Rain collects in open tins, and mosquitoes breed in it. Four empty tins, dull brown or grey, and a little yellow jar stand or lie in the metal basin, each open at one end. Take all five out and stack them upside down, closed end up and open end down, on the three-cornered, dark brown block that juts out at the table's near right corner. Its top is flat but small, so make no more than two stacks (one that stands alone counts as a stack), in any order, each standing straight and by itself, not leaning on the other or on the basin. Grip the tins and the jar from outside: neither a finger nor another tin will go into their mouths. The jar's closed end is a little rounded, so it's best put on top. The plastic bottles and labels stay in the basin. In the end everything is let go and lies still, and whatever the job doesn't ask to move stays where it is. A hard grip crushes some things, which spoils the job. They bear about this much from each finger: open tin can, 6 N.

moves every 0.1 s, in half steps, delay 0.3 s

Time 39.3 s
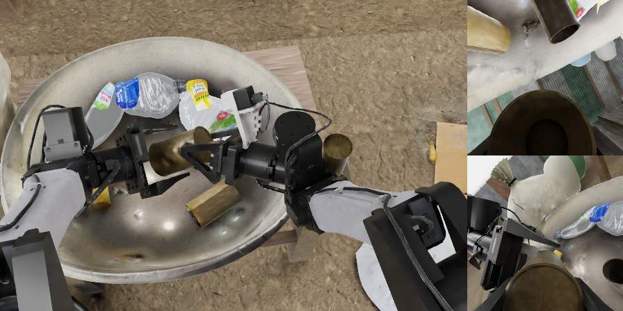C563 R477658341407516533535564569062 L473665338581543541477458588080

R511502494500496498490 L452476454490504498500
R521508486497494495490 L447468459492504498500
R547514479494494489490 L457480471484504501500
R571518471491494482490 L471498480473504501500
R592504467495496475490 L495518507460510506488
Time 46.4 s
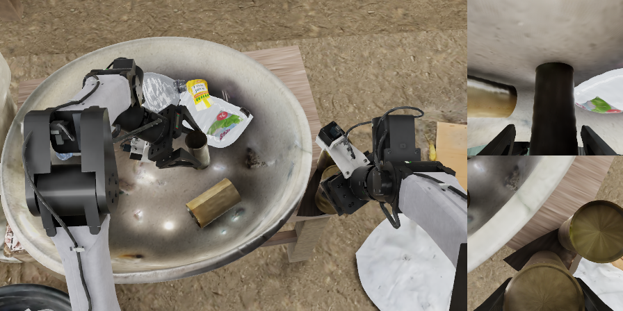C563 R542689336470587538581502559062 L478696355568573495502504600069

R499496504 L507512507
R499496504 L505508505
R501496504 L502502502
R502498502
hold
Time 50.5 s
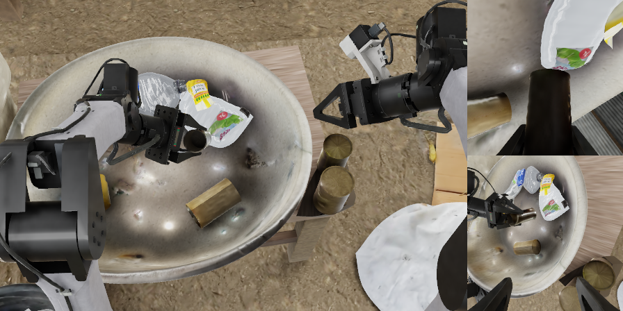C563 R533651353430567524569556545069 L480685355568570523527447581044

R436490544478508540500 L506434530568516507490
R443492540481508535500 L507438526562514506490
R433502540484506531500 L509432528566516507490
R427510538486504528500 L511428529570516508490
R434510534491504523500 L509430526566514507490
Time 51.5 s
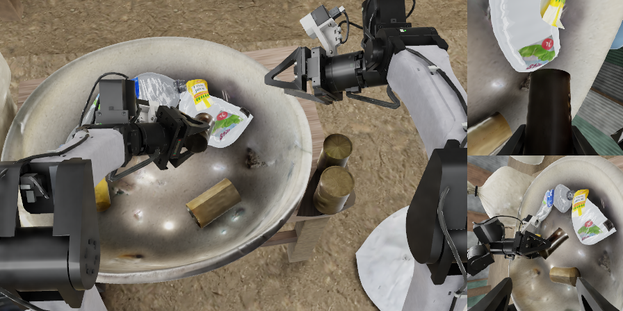C563 R511652365413547518550581531069 L481682355570560540540421547044

R494516501495502505500 L518410524590522508490
R496516499495502505500 L518410522590522508490
R496514499495500505500 L518408522592522508490
R496512497495500503500 L518406520592522508490
R498508500 L521410516592520508490
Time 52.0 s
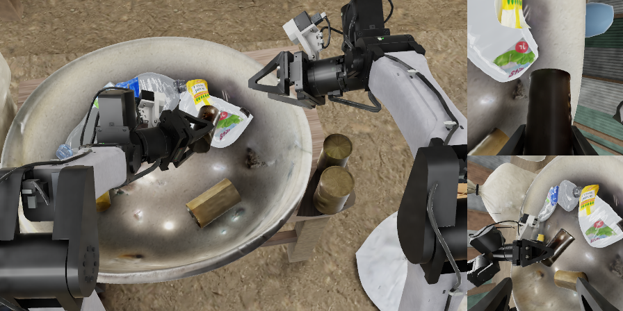C563 R506654365413546516549582529069 L483679356574548548546413517044

R498508500 L522418513590520510490
R500506500 L522424511588520509490
L523434509586520509490
L522444504582518508490
L524450503576516509490
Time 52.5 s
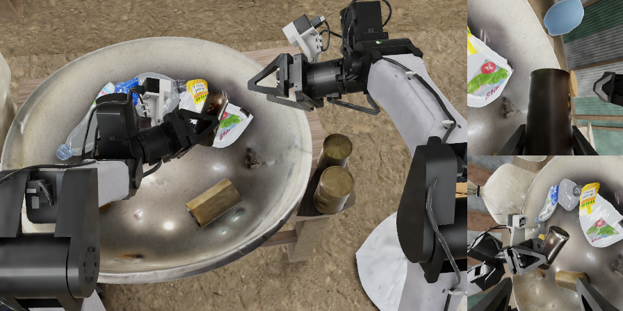C563 R506655365412545515547584528069 L486672357579531553548415479044

L524450503574514509490
L524450503562510506490
L522454500552508504490
L521456498542506502490
L519460498538504504490
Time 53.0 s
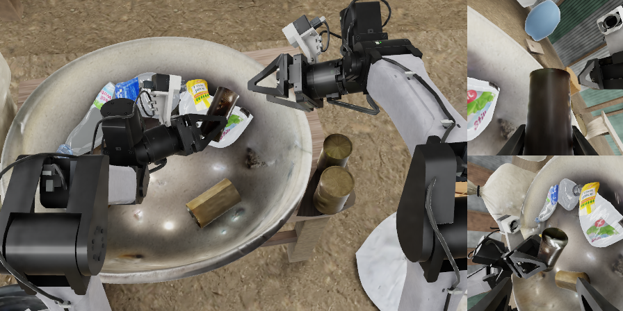C563 R506656365412545515547584527069 L490671358584519552547426452044

L519464498534502503490
L513466498532500502490
L506466501528500502490
L502468502526498501490
L500466502526498501490
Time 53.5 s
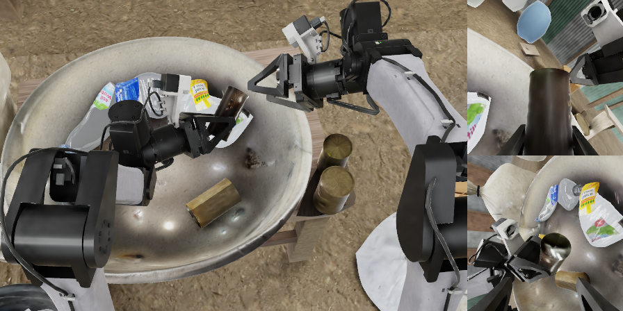C563 R506656365412545515547584527069 L494670357586515549545431444044

L500466502526496501490
L500466502526496501490
L500468502524496501490
L499470506520496500490
L498472508518496500490
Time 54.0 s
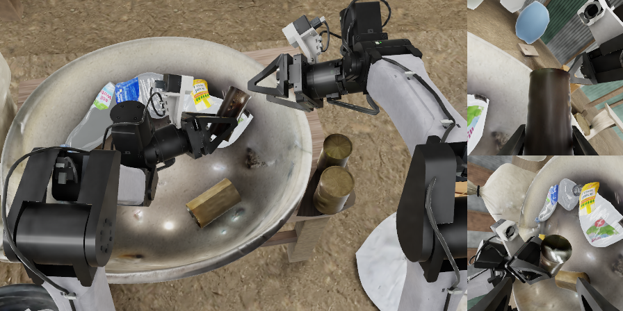C563 R506656365412545515547584527069 L494669357586514549545432442044

L499478506512496500490
L499484504508498500490
L498490502
L498492502
L498494502
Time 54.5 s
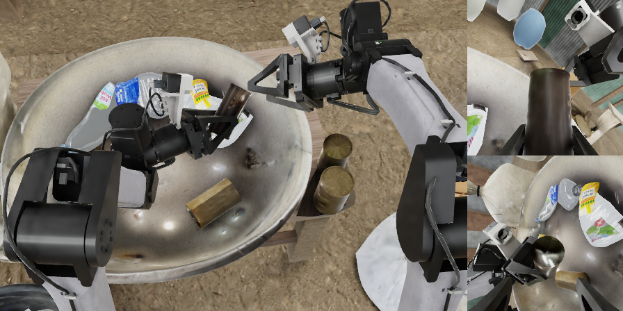C563 R506656365412545515547584527069 L495667357586510550545437436044

L498496502
hold
hold
hold
hold
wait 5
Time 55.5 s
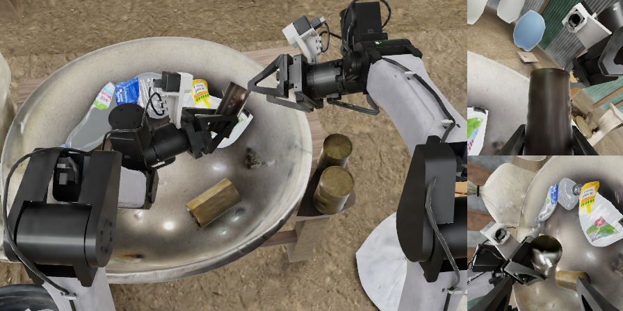C563 R506656365412545515547584527069 L495666357586509551545438435044

hold
R486504509504502501500
R471508521506504499500
R461516523508504500500
R455520520509502498500
R460520516509502498500
R470516518509504498500
R480510520509506498500
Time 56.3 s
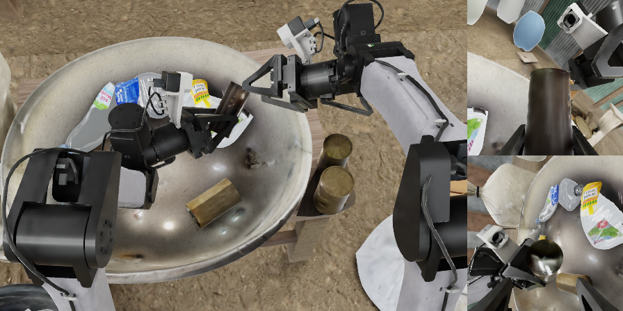C563 R501658365412545514547584527069 L495666357586509551545438435044

R482508519509504498500
R482508517509504498500
R481510513507502497500
R481510513507502497500
R481510513507502497500
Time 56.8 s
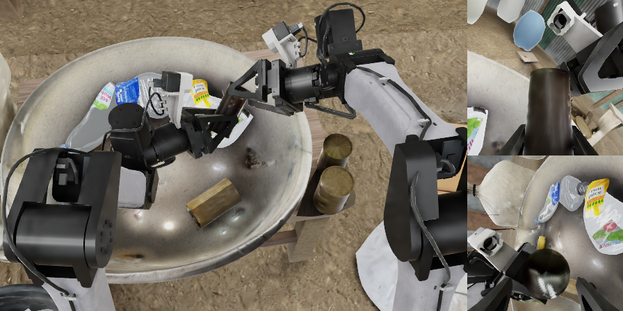C563 R497660365412545514547584527069 L495666357586510550545438436044

R487506514509502498500
R491502515509504498500
R495500515508504500500
R495500513508504500500
R495500513508504500500
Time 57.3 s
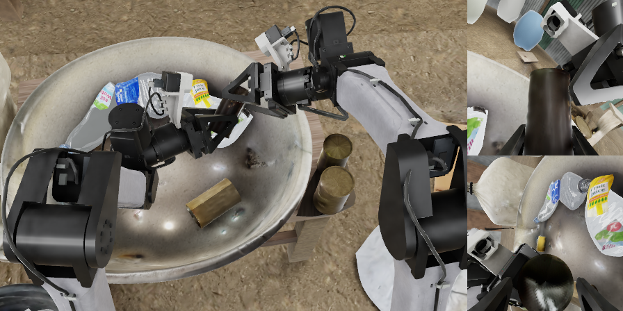C563 R495662365412546513548584527069 L495666357586510550545438436044

R495500513509502498500
R496496511508502500500
R496496507506502499500
R499496506
hold
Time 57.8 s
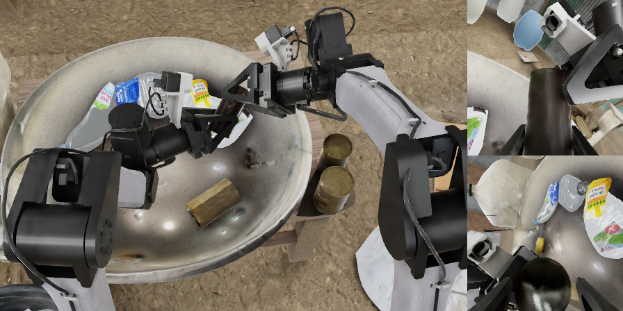C563 R494662366412546515548583528069 L495666357586510550545438436044

hold
hold
hold
R500498498500500500472
R500498498500500500472
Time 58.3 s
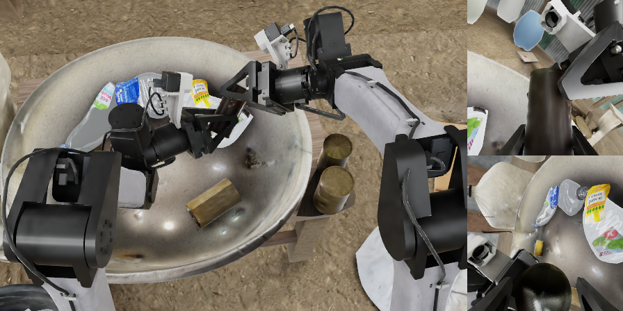C563 R494662367413546517549582529069 L495666357586510550545438436044

R500496498500500500486
hold
hold
hold
R500498500500500500507
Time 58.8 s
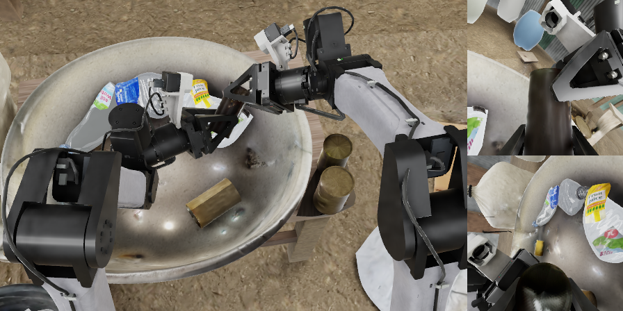C563 R494662367413546516548583529045 L495666357586510550545438436044

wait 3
R500498500500500500490 L502498500500500500518
L502498500500500500518
L500498500500500500517
hold
R500496498 L498506498
L501506496
L493508486498504502500
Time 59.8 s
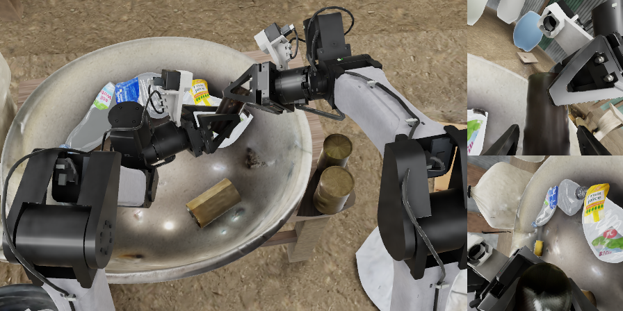C563 R494662367413546517549582529044 L495665358586509551545438435061

L485508474498506502500
L463520462491506504500
L441536449486504507500
L450540453485504505500
R512500492502496498490 L464536454485508511500
R525502489505494497490 L474530456487512516500
R547496489514494493490 L476524454488512520500
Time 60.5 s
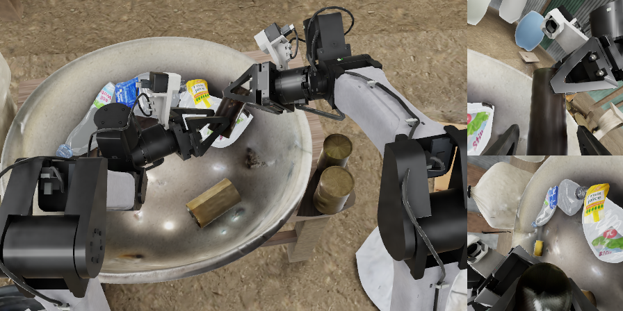C563 R494662367413546517549582529044 L487665355584512552547438438061

R567488491521496488490 L476524456487512524500
R583476494534498482490 L484528458484514527500
R587466495543498478490 L488530457484516529500
R584462497550496473490 L489534453481516533500
R584464498553496470490 L489540451478514538500
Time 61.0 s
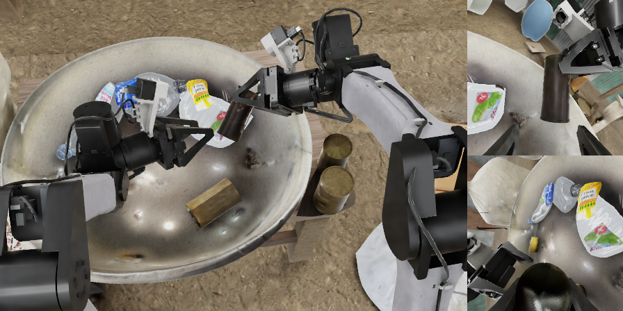C563 R502663366415549518552578534044 L482666350584524549553442438061

R586470499551496467490 L491540451477514544500
R588472499552496466490 L494538450478516549500
R588472499554496466490 L498538447477518553521
R588472499554496466490 L505540444475520552521
R587472501556498466490 L505542444475520554511
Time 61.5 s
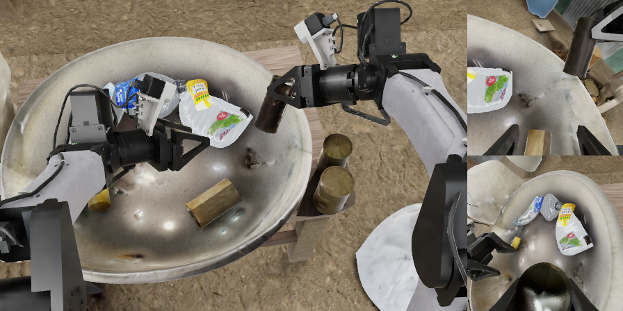C563 R517654366422553533562556555044 L480667346578546541561452438061

R586470507558498467490 L503542445475518554500
R587478505562500466490 L500542447475518554500
R589484506566500466490 L500540449475518554500
R573508494557502469490 L497540453475518554500
R558524487550500473490 L496544456473516556500
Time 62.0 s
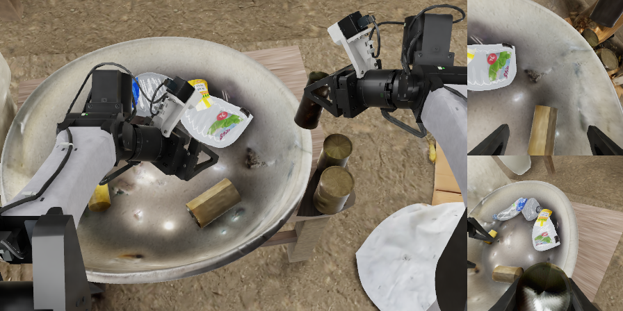C563 R533650364431554547568528567044 L482670341563573528568467434082

R534540482536500481490 L492550458471514553500
R522546480526500485490 L490558457469514551500
R516532489520500490490 L486558458471510543500
R516508503518502489490 L486556460471512545500
R517486516520502492490 L489554463472512549500
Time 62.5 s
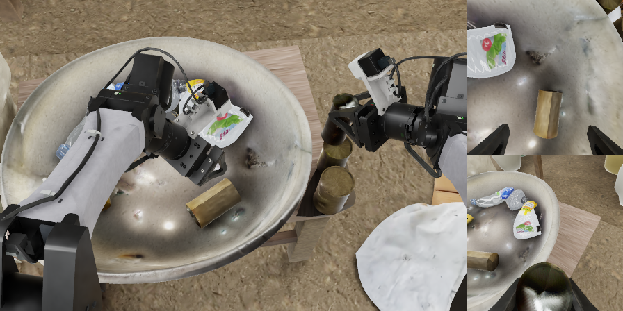C563 R541660356436553556571510570044 L485672338540590520569485429082

R517478518520502492490 L492556468471514553500
R515480515518502493490 L491558465471514555500
R514484513516502493490 L491564474473512552500
R514486511513502495490 L492564480476510546500
R513488509511502494490 L489556482480506537500
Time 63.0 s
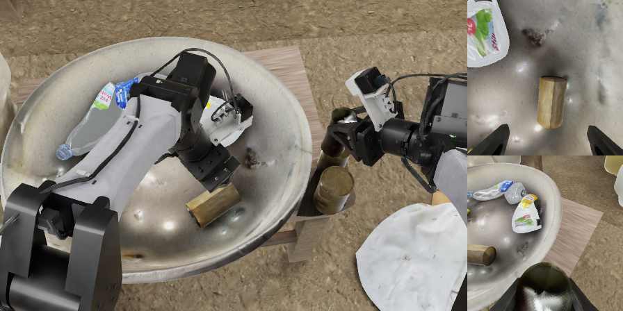C563 R541663355437552557570508571044 L487677336517598510564497423082

R509492506507502495490 L484552476480502527500
R504498503 L480548469480500520500
L480548469480500518500
L482552466478500516500
L485554464478500516500
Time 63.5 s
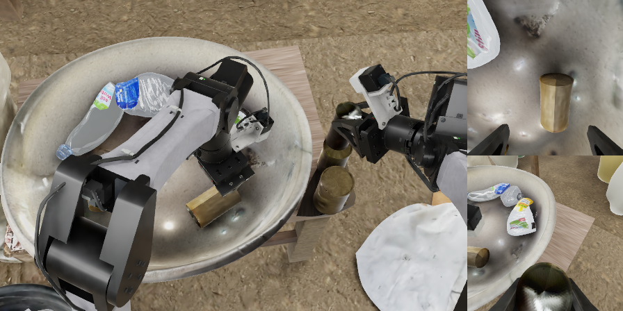C563 R543660357439550561571501570044 L489683336501600507560505420082

L485554462476500516500
L483556462476500516500
L483554462477500514500
L483548464479500512500
L483544464481500513500
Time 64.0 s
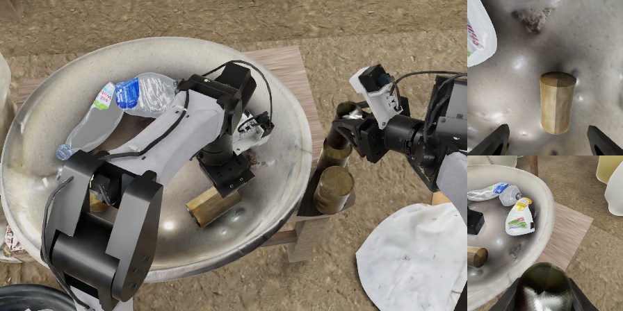C563 R543660357439551561571501570044 L489685336498600505559505419082

L483544464481500513500
L485544464481500513500
L484542466482500511500
L484542466482500511500
L485536471484498509500
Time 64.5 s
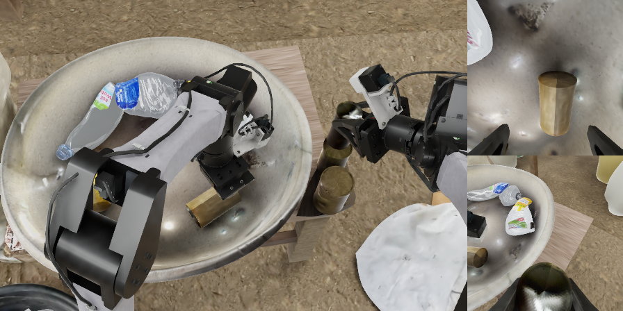C563 R543660357439551561571501570044 L488686335497600504559505419082

L490522480489498506500
L495506487493500503500
L496500491
L496498491
L497498493
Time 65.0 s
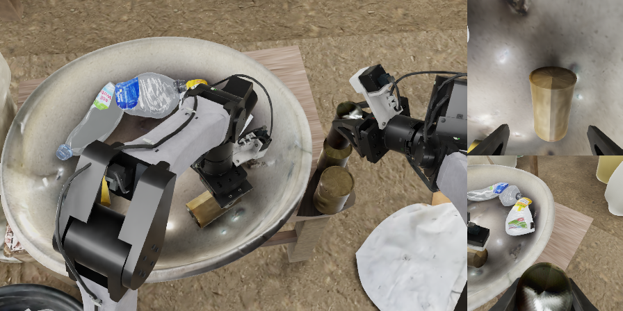C563 R543660357439551561571501570044 L487692332494600498559502419082

L497498495
hold
hold
hold
hold
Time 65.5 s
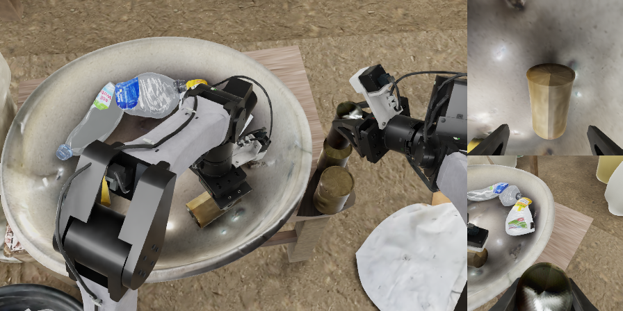C563 R543660357439551561571501570044 L486692331493600496559501419082

hold
R502504500502500500490 L506518509504500499500
R504506501506500499490 L511536516506498499500
R504512499506500499490 L511552515
R505510503507500497490 L510556512504498499500
R507504505509500498490 L508548510
R507502507509500498490 L509538514506498499500
R507504507509500498490 L509528514508498500500
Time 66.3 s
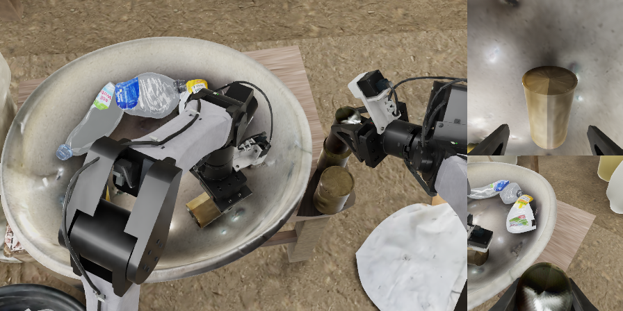C563 R543663355439551561571502570044 L486697330492599494559500419082

R507504507507500497490 L509526514506498499500
R507502507507500497490 L506522509506498499500
R507504507507500497490 L504524509
R507508505 L503524505504498501500
R507508505 L503526507
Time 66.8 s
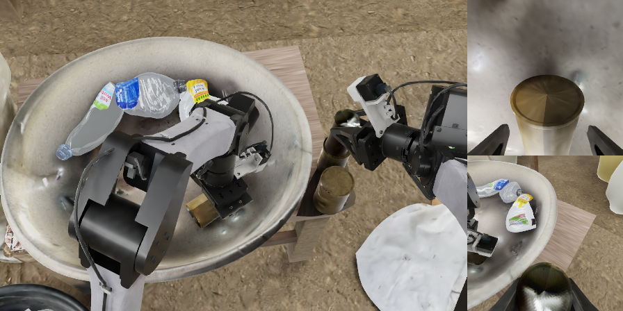C563 R543664355439551561571501570044 L487702330491599494559500419082

R507506507 L504520509
R507504507 L504514509
R509502508 L506510511504498499500
R507504507 L506508509504498499500
R507502507 L506508509504498499500
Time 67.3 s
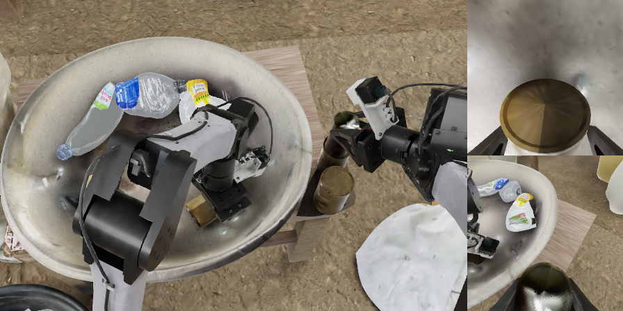C563 R543665355439550561571500570044 L486705329490599493559500419082

R507502507 L506504511506498499500
R507504507 L506504509506498499500
R505504505 L505504507
R502506502 L502504502
R500508500
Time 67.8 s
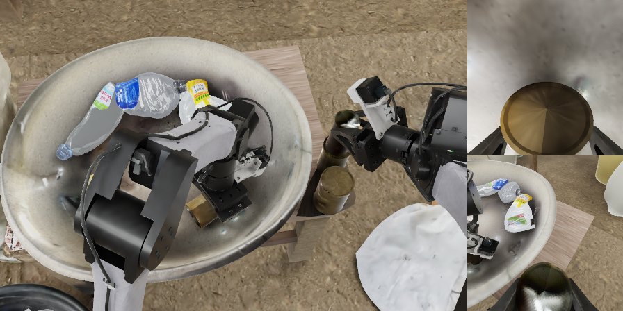C563 R543664355440550563571498570044 L487706330491599494559501419082

R500508500
R500506500
hold
hold
hold
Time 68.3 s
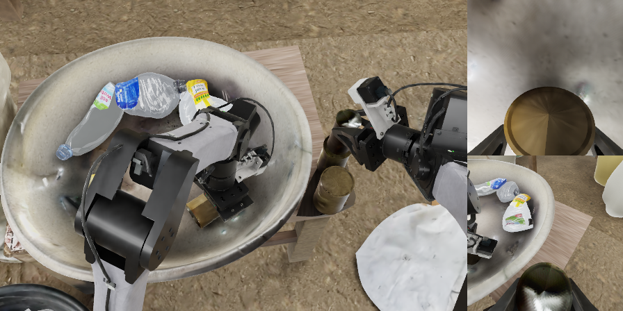C563 R544665356440550563571498570044 L487706331491599495560502420082

hold
R500498500498500502527 L500500500498500500480
R498498500498500502527 L500500500498500500480
R498498500498500502518 L500498500500500500489
hold
L500496502
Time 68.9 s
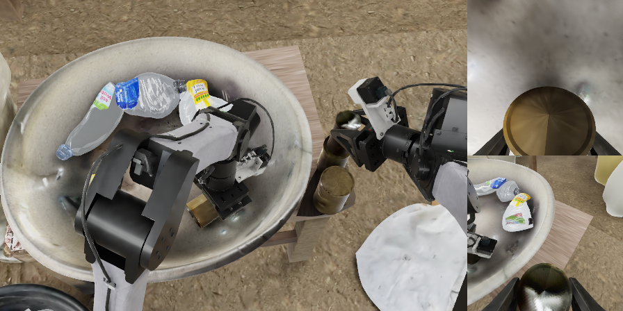C563 R544665356440550563571498570069 L487707330490599495560501420063

L500496502
L500496502500500498495
L500496502500500498495
L500496502
L502496500
L502496500
L502496500
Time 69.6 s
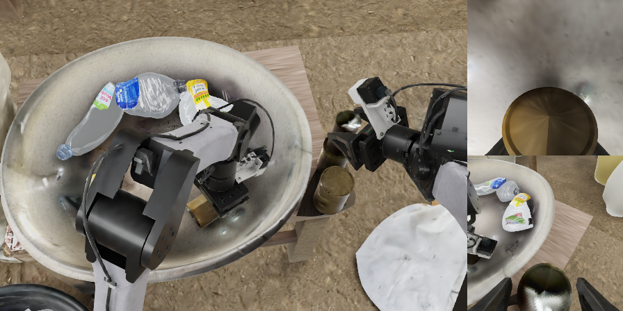C563 R544665356440550563571498570070 L487707330490599495560501420058

L502496500
L502496500
L502496502
L500496502
hold
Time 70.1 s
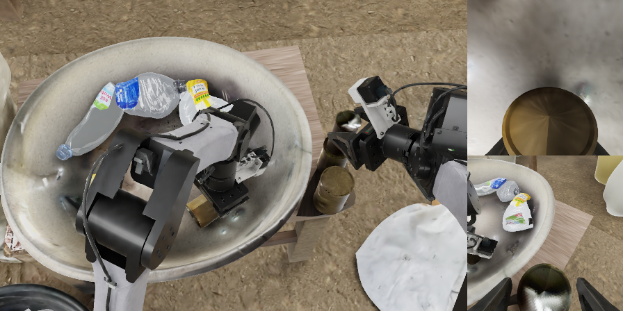C563 R544665356440550562571498570070 L487707330490599495560501420058

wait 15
L500500498500500500504
hold
hold
hold
hold
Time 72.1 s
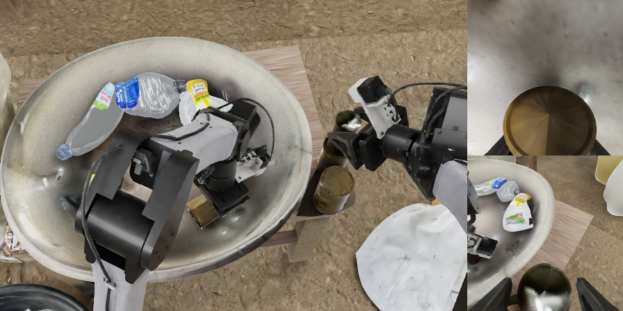C563 R544665356440550562571499570070 L487706331491599495559502420061

hold
L500502498500500502495
L500502498500500502495
hold
hold
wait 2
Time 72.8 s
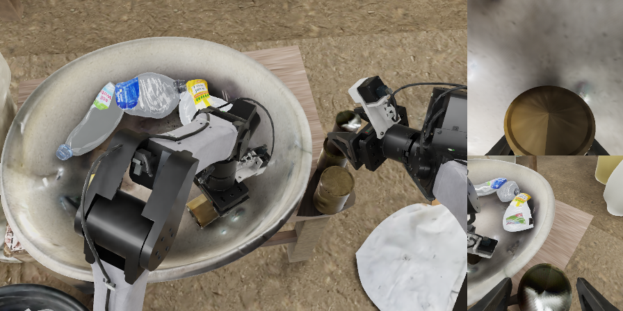C563 R544665356440550562571499570070 L487706331491599495559502420058

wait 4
R504496491496500499500 L495488493496498501500
R506492481492502500500 L493476484491498502500
R514470472494506501500 L497450493498496500500
R523446466496508501500 L504424509507492497500
R535418466504512499500 L515392526525488489500
R541406467507514497500 L522374533536482483500
R555424470507518497500 L522384525541478480500
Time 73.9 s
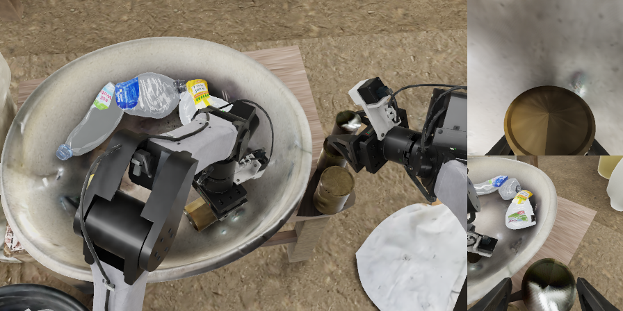C563 R545664353440552561573503569070 L486703328489599492560500420058

R569446471504522499500 L520404512541478480500
R560470475502520498500 L514444503529482485500
R564482478502522498500 L519460508527482485500
R569488479502522498500 L523460517532480484500
R580492479502526498500 L525454519536480483500
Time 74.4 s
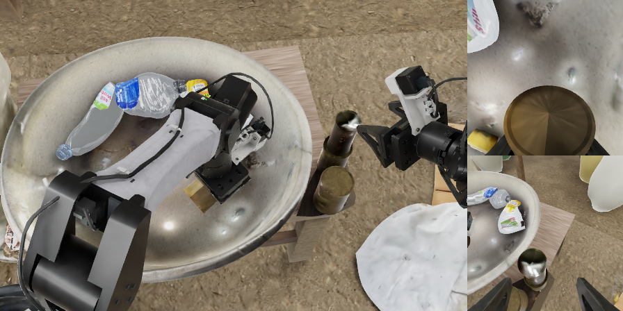C563 R557651350450550571581498559070 L488681330500599514568511428058

R582502478502526498500 L528442524542480482500
R578510475502524498500 L531436529547478481500
R568514477502522498500 L529442530542478482500
R562524476500520498500 L535438529547476479500
R558530477500518498500 L539432530552474476500
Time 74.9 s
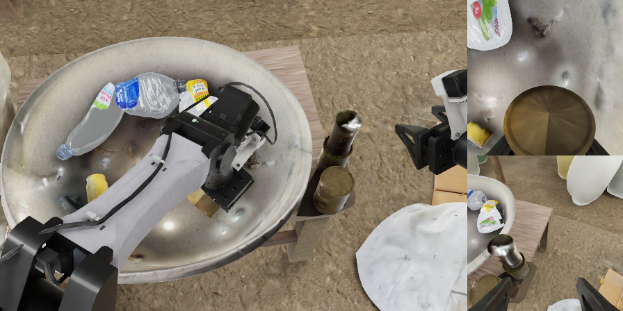C563 R574651348462549578590498544070 L491674328505596529576516436058

R540524484500514498500 L547426528556472475500
R522518490503508496500 L553416531561470471500
R505512497 L558416534564468468500
R503510496 L559420532564466466500
R503510496 L563420533564464464500
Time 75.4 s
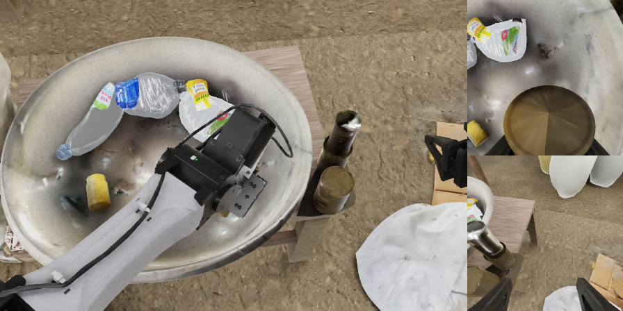C563 R584654344471550581594500534070 L498665326509585551583522449058

R503510496 L567418532565464462500
R503506496 L571418533566464458500
R504500499 L572420529566464456500
R506496499 L574428529566464456500
R504496499 L576440527564464456500
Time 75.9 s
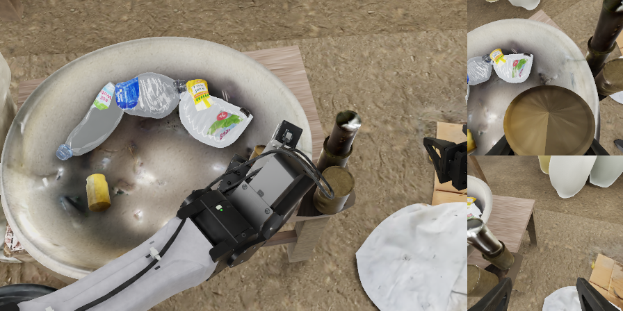C563 R584656344471550581594499534070 L510657325512565575591524465058

L578454528562464455500
L578458526562464453500
L576470527560468455500
L572482527553470458500
L559498532544476466500
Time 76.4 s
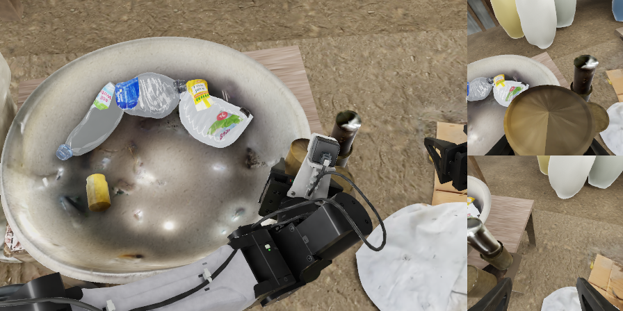C563 R584656344472550582594499534070 L526653326510536593597517483058

L549502532534480472500
L543494531528484473500
L538478526524488474500
L529478526519490477500
L521482527514492480500
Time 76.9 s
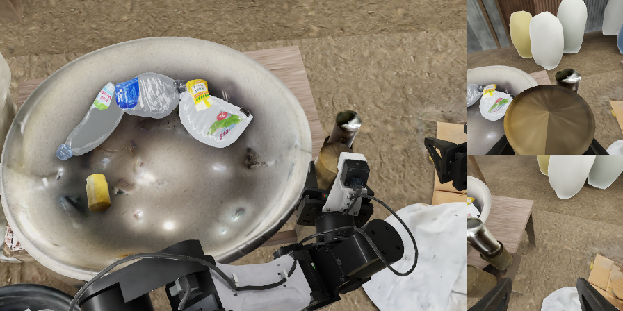C563 R585655344472549582594498533070 L537662330503517599599512495058

L517492526511492486500
L516496524511492488500
L513496525510492490500
L509496526508492489500
L509496526508492489500
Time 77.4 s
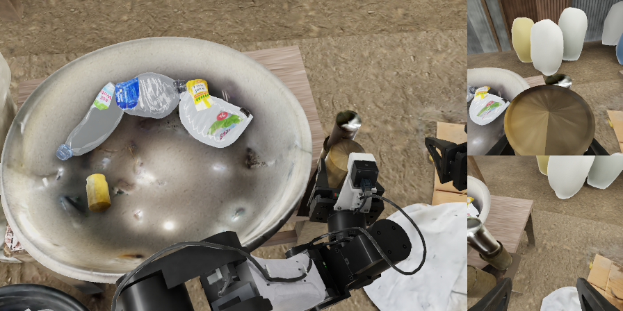C563 R585655344472550582594498533070 L541663332503512599600507496058

L509496526508492489500
L510496522508492489500
L506492520508494489500
L505486517509494487500
L503484515509494487500
